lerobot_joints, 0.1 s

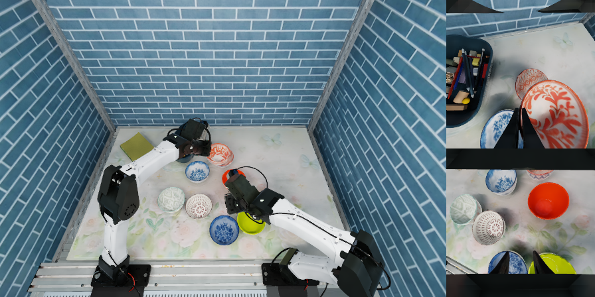R joints 47 68 50 -38 8 27, 228 -96 142, 48 31 -82, 33 -93 -16, 39. L joints -32 120 104 -34 0 -15, 474 8 153, 55 -34 -76, -34 -93 17, 6. Camera -127 -58 883, 64 -1 -77, -1 -100 0
{"right_j1.pos": 46.8, "right_j2.pos": 67.5, "right_j3.pos": 50.2, "right_j4.pos": -38.2, "right_j5.pos": 7.8, "right_j6.pos": 27.4, "right_grip.pos": 43, "left_j1.pos": -31.7, "left_j2.pos": 119.7, "left_j3.pos": 104.1, "left_j4.pos": -34.1, "left_j5.pos": -0.5, "left_j6.pos": -15.4, "left_grip.pos": 7}

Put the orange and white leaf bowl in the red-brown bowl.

{"right_j1.pos": 48.3, "right_j2.pos": 69.0, "right_j3.pos": 50.2, "right_j4.pos": -36.8, "right_j5.pos": 8.5, "right_j6.pos": 28.7, "right_grip.pos": 43, "left_j1.pos": -31.5, "left_j2.pos": 122.2, "left_j3.pos": 107.2, "left_j4.pos": -34.7, "left_j5.pos": -0.3, "left_j6.pos": -15.4, "left_grip.pos": 0}
